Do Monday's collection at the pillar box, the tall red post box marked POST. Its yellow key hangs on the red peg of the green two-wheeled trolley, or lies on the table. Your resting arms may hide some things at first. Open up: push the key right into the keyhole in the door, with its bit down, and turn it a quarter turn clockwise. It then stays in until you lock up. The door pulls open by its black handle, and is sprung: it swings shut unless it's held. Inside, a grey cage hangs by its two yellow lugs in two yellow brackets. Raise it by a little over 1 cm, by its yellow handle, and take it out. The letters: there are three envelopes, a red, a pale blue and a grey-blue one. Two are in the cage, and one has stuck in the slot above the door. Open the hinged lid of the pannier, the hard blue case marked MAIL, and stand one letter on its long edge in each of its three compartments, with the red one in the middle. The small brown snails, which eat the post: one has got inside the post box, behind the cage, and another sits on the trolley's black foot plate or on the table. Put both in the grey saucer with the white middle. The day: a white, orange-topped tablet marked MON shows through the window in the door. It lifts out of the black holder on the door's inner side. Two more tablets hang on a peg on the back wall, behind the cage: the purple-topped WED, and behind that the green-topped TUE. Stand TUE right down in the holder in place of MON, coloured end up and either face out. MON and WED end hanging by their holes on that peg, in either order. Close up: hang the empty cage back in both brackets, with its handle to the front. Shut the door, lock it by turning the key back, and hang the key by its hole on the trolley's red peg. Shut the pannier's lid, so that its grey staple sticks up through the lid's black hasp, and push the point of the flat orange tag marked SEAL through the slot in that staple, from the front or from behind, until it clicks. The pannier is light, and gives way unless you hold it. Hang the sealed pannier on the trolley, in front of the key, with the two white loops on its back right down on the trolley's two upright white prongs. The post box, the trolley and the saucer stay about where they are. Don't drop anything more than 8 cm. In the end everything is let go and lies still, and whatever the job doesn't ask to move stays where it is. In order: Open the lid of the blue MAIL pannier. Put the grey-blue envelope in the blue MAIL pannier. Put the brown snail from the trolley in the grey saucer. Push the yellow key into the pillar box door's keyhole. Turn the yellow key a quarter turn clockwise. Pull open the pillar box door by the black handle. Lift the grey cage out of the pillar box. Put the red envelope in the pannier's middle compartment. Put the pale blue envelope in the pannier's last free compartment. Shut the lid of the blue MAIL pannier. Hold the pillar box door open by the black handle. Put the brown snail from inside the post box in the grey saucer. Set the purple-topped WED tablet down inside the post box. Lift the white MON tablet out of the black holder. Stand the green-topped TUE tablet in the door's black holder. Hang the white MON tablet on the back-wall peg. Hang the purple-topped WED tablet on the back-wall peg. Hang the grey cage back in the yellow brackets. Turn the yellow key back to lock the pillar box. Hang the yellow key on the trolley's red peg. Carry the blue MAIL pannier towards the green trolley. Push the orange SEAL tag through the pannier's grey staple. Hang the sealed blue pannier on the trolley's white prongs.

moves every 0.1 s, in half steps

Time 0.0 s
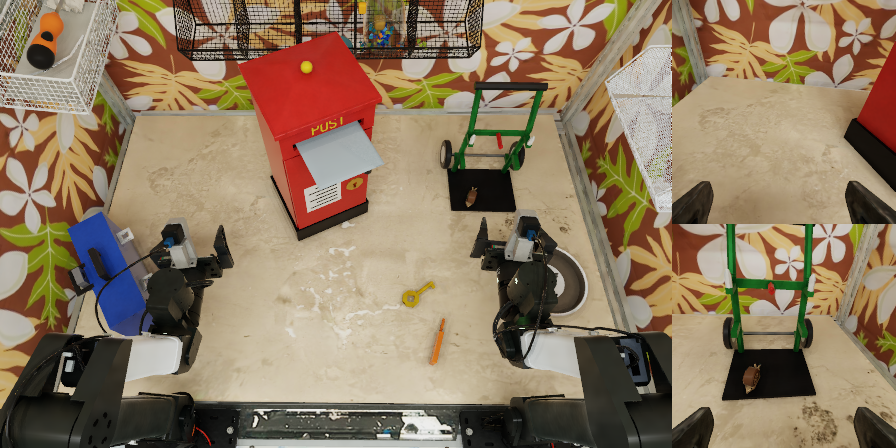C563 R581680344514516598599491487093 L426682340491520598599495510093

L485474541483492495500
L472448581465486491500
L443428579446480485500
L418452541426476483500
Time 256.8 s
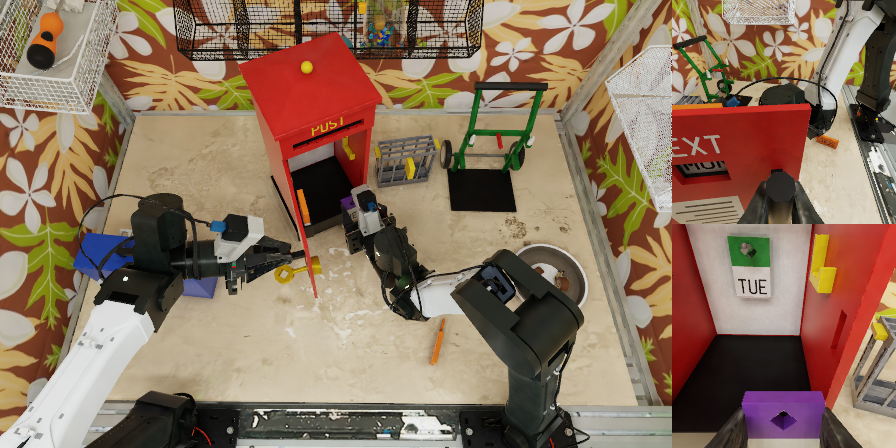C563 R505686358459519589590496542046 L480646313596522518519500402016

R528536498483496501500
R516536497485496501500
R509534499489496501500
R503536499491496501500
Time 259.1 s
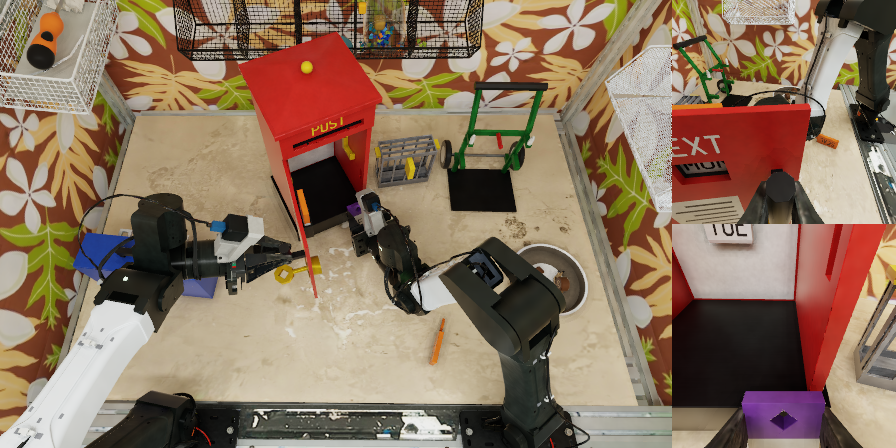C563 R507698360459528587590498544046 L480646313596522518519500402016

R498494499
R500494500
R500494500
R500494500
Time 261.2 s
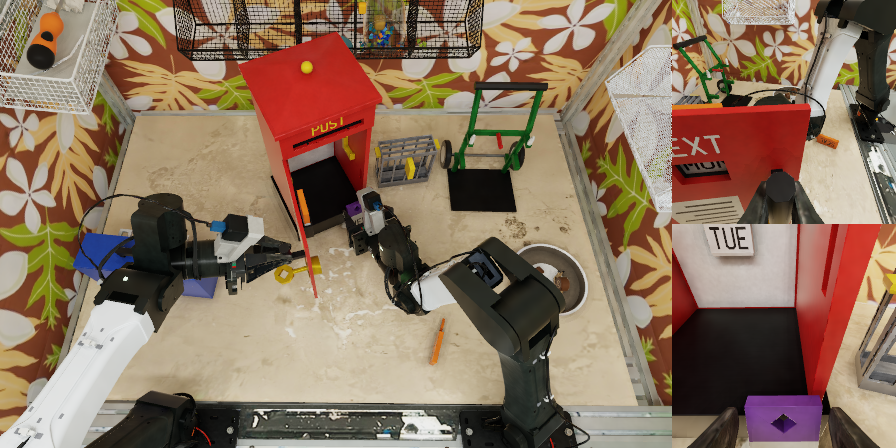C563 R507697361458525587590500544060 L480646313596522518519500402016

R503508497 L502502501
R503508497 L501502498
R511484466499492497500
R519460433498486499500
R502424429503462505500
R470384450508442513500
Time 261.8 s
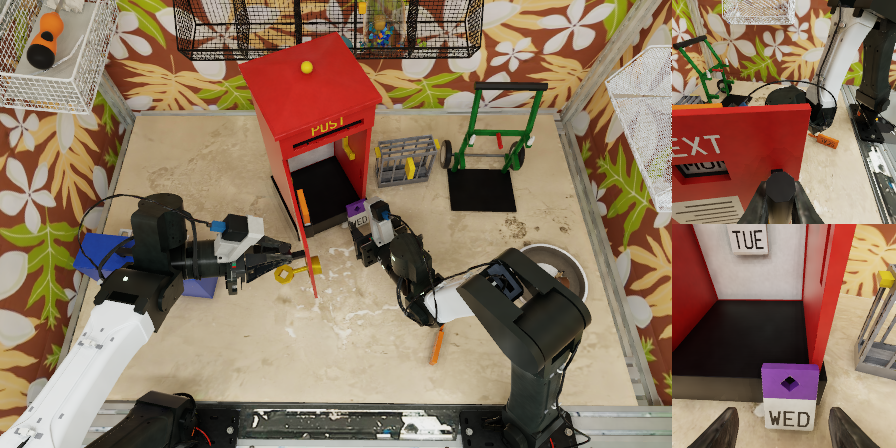C563 R509691353449525583586502552060 L480646313596522518519500402016

R448376467512426516500
R443398461507416511500
R439404449505408510506
R440400437505404510506
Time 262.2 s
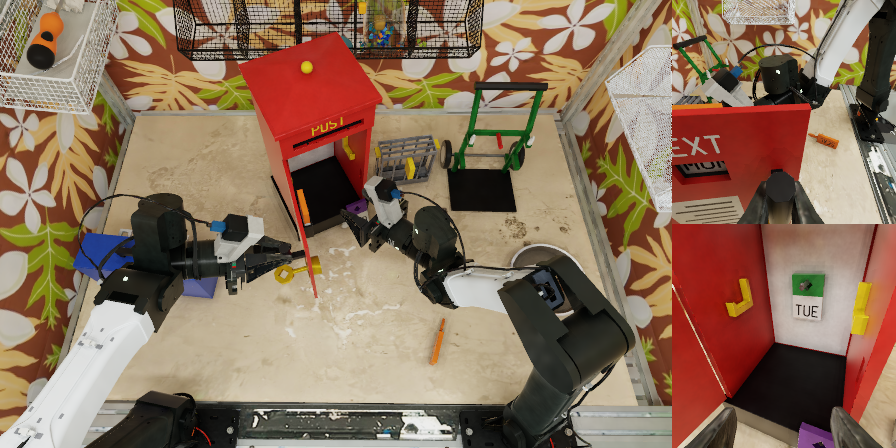C563 R503674351422514561562506578064 L480646313596522518519500402016

R448394427507402511500
R455392418508402509500
R465392411510402509500
R473392407508402507500
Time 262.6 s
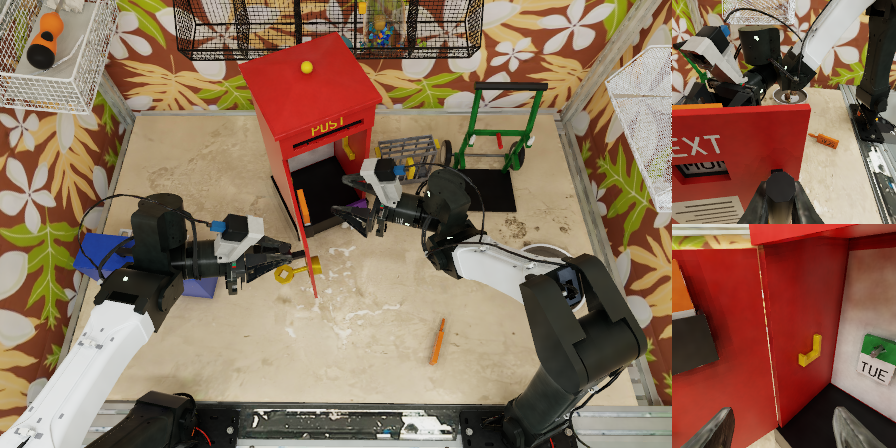C563 R496656345402504522522503598065 L480646313596522518519500402016

R480400410507410504500
R485412415503418503500
R491442430498434499500
R494464446493446496500
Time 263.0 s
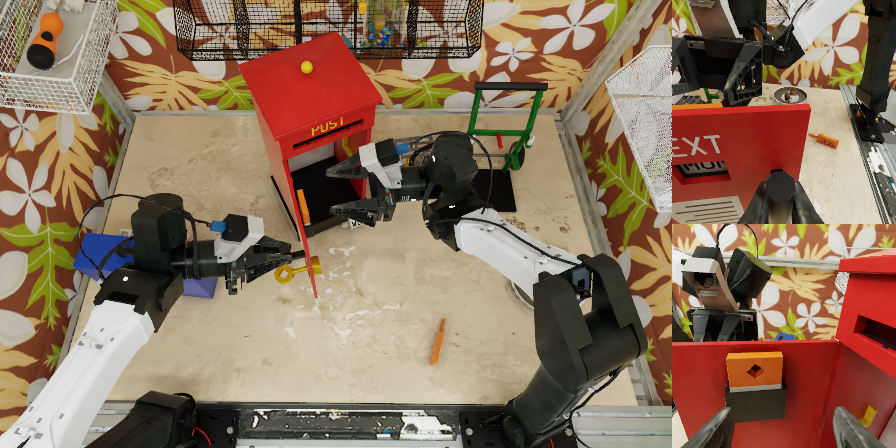C563 R493640335401499485485493599065 L480646313596522518519500402016

R496490465488464492500
R498504479486478491500
R500510485485488493500
R499510491489494494500
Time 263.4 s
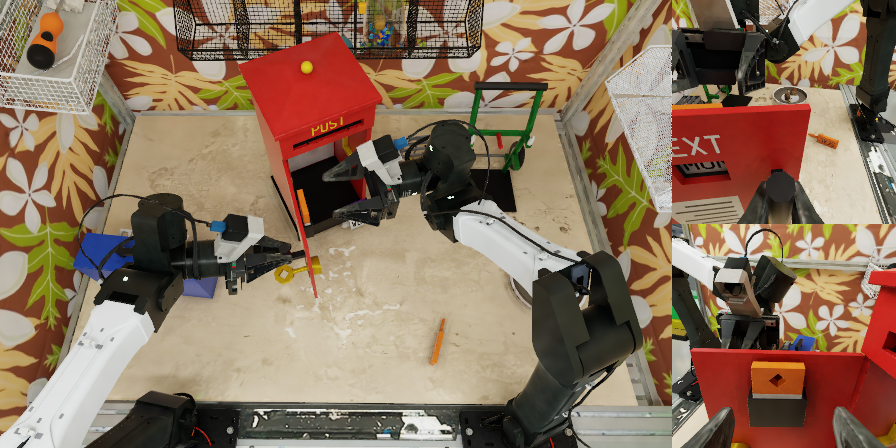C563 R493638332404500474474495596065 L480646313596522518519500402016

R497508495491496495500
R497508497491498495500
R498508499491498495500
R498506499493500496500
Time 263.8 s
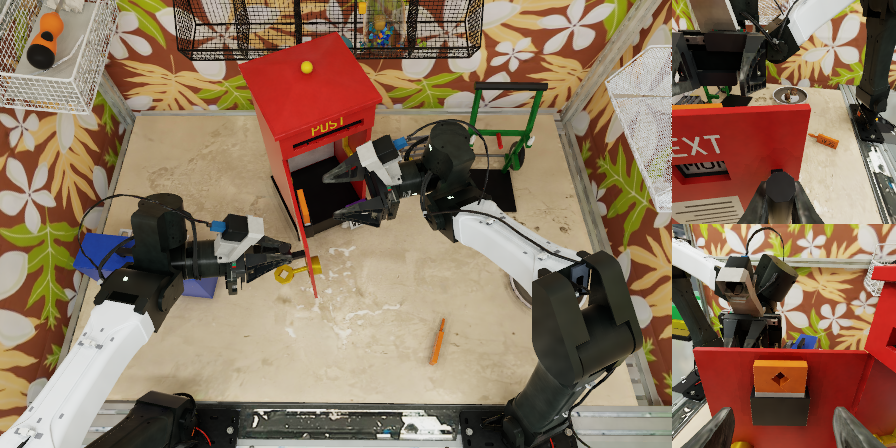C563 R493639332404500473473497596065 L480646313596522518519500402016

R496506499494500498500
R496504499494500498500
R496504499494500498500
R498508499493500496500
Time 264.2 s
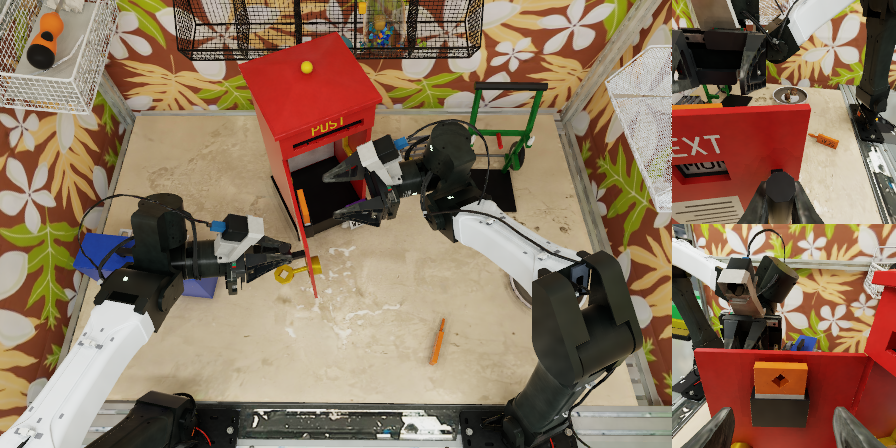C563 R493638332404500473473495596065 L480646313596522518519500402016

R498508499491498495500
R498510499491498495500
R496506499493498496500
R496506499492500498500
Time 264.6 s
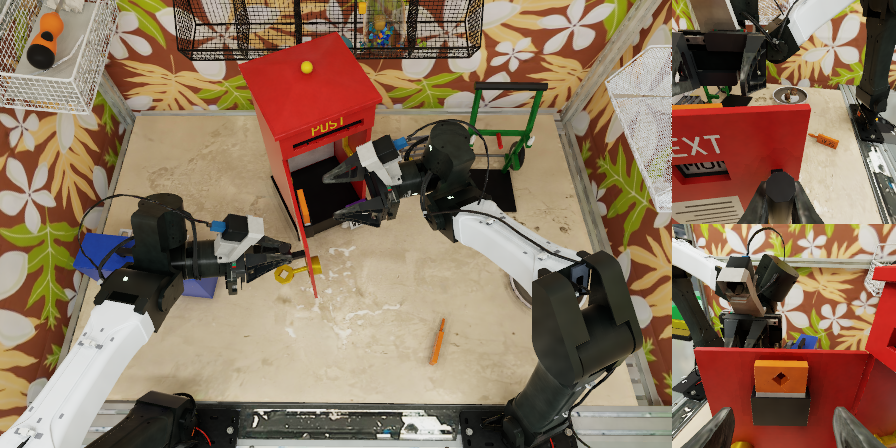C563 R493639332404500473473496596065 L480646313596522518519500402016

R496506499492500498500
R496506499494500498500
R498508499493500496500
R498510499491500495500
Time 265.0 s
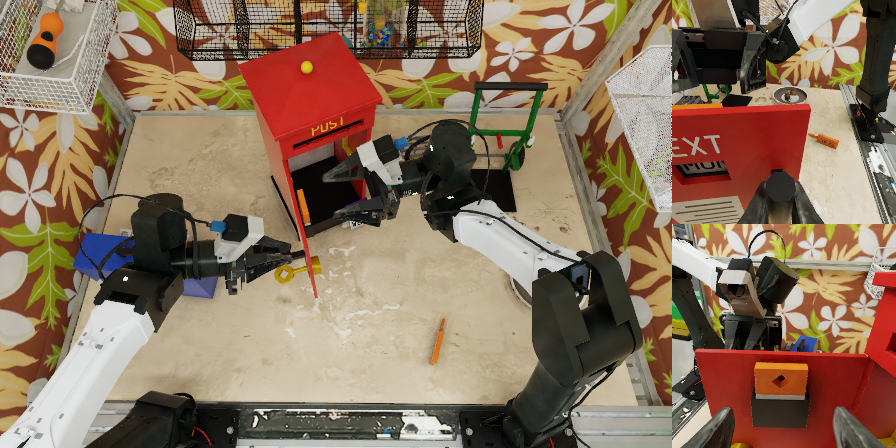C563 R493638332404500473473495596065 L480646313596522518519500402016

R498510499491500495500
R496508499493500496500
R496508499493500496500
R496506499493500496500
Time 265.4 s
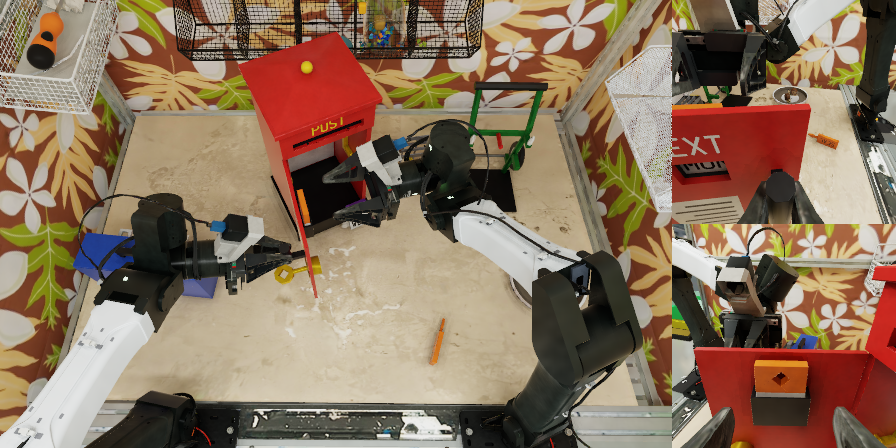C563 R493639332404500473473496596065 L480646313596522518519500402016

R498506499492500498500
R498504499494500498500
R498504499494500498500
R498508499493498496500
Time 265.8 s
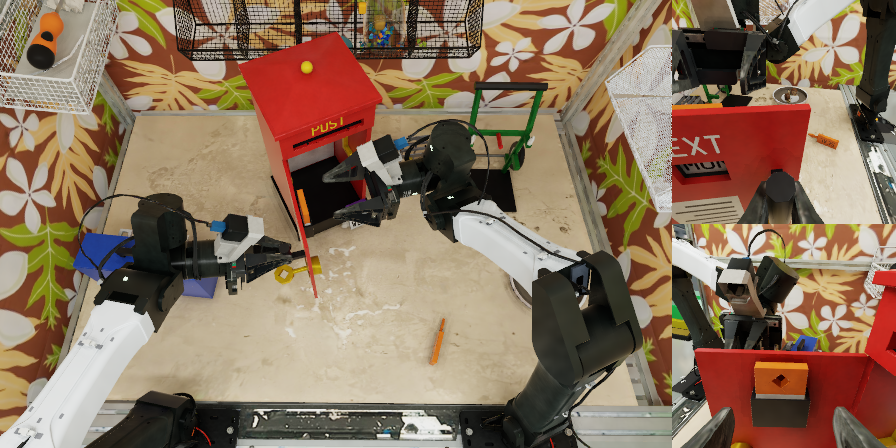C563 R493638332404500473473495596065 L480646313596522518519500402016

R496510499491498495500
R496510499491498495500
R496508499493500496500
R497506501493500496500
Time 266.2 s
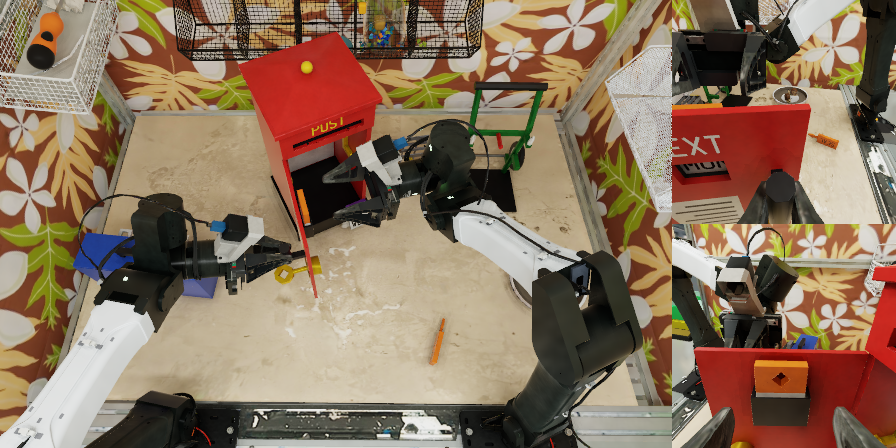C563 R493639332404500473473496596065 L480646313596522518519500402016

R497506501492500498500
R498504499494500498500
R496504499494500498500
R496506499493500496500
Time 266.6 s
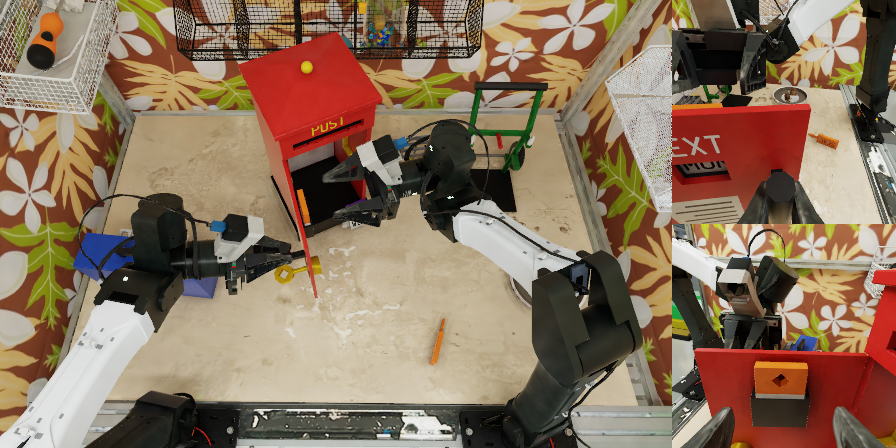C563 R493638332404500473473495596065 L480646313596522518519500402016

R496508499493500496500
R498508499491500495500
R498506499493500496500
R498506499492500498500
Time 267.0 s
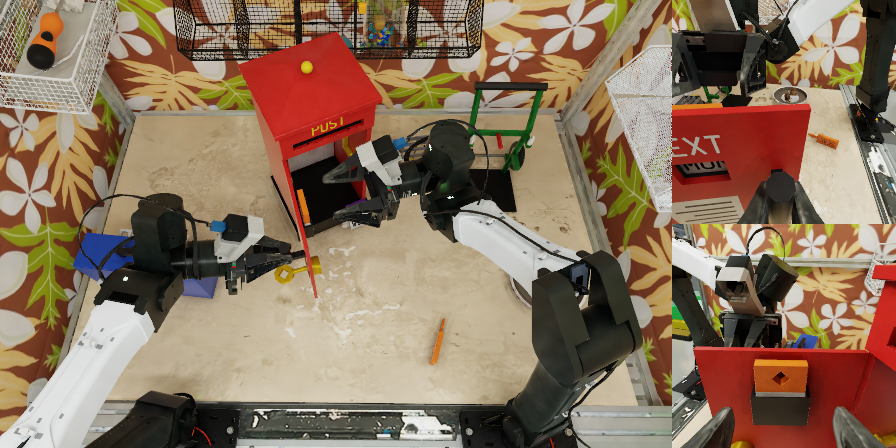C563 R493639332404500473473497596065 L480646313596522518519500402016

R496504499494500498500
R496504499494500498500
R496508499493498496500
R498510499491500495500
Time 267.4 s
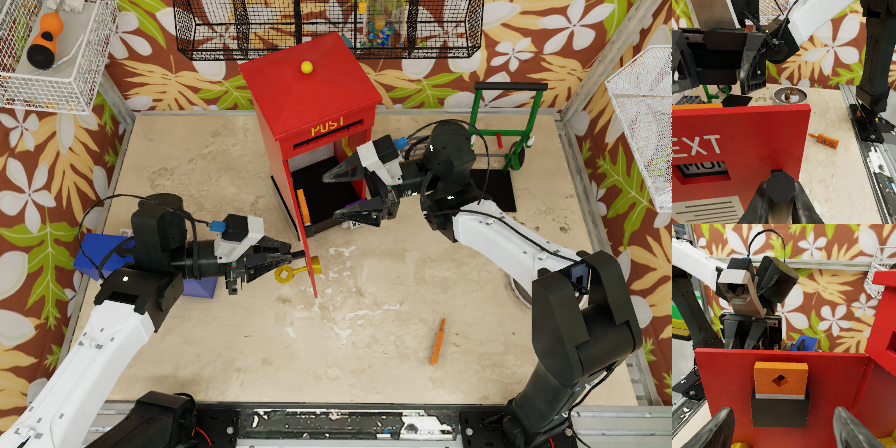C563 R493638332404500473473496596065 L480646313596522518519500402016

R498510499491500495500
R498506499493500496500
R498506499493500496500
R496506499493500496500
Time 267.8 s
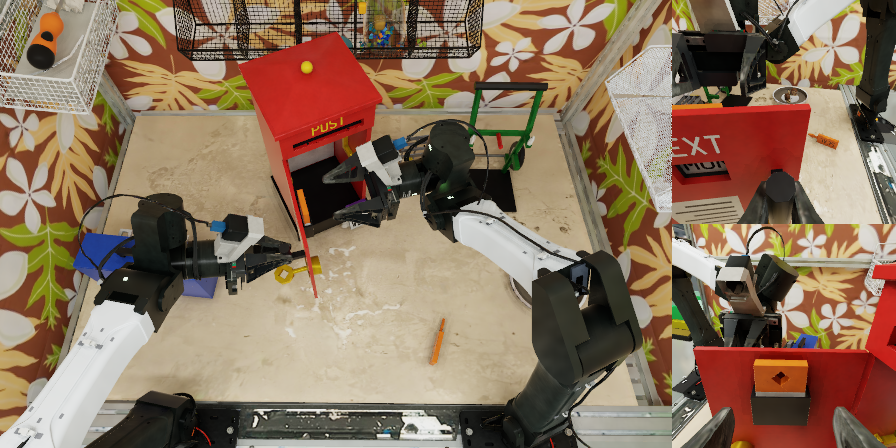C563 R493639332404500473473497596065 L480646313596522518519500402016

R496504499494500498500
R496502499
hold
R498506499493500496500
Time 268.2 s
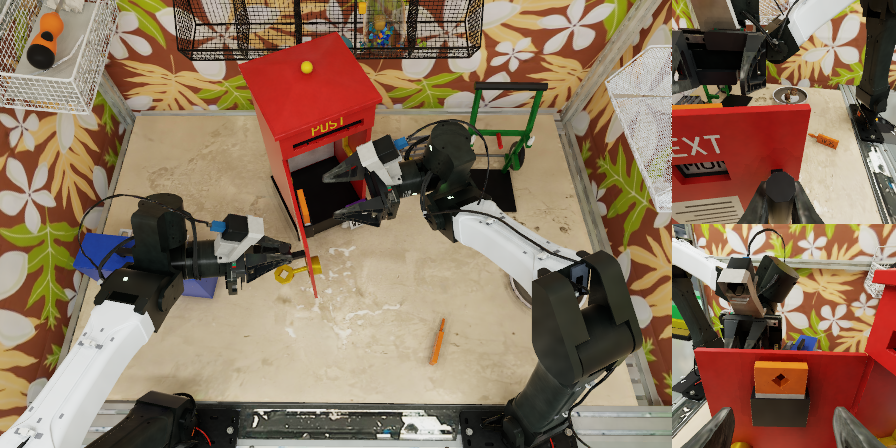C563 R493638332404500473473495596065 L480646313596522518519500402016

R498508499493498496500
R483508495493498496500
R470506488
R468506490
